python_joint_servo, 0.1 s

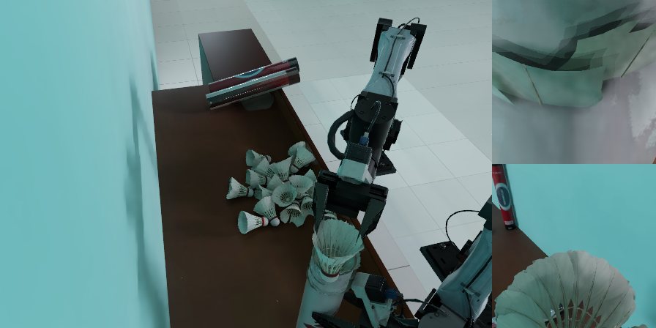R joints 53 109 89 11 0 0, 358 247 444, 59 79 -17, 80 -60 -1, 55. L joints 30 107 23 69 73 15, 341 244 250, 72 -69 -7, -69 -72 0, 66. Camera 552 524 875, -17 -72 -68, -97 23 0
right.servo_j([0.929, 1.900, 1.551, 0.186, 0.004, 0.006])
right.gripper.move(0.055)
left.servo_j([0.531, 1.861, 0.405, 1.197, 1.283, 0.254])
left.gripper.move(0.066)

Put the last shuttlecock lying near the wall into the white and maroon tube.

right.servo_j([0.928, 1.878, 1.705, -0.051, 0.003, 0.002])
right.gripper.move(0.050)
left.servo_j([0.533, 1.862, 0.413, 1.204, 1.251, 0.216])
left.gripper.move(0.059)
